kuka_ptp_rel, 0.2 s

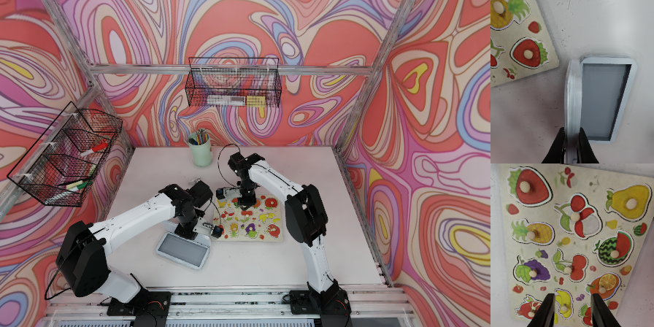R joints 35 122 106 -73 -7 -60, 331 -46 98, -4 12 -99, 100 9 -3, 35. L joints -40 88 68 -67 -1 70, 210 133 112, 3 -1 -100, -94 35 -3, 13. Camera -127 -48 895, 65 -1 -76, -1 -100 0

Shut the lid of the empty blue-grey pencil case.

R: GRIP(35.9)
L: PTP_REL {A1 0.05, A2 0.08, A3 0.12, A4 -0.05, A5 0.01, A6 0.03}
L: GRIP(9.9)
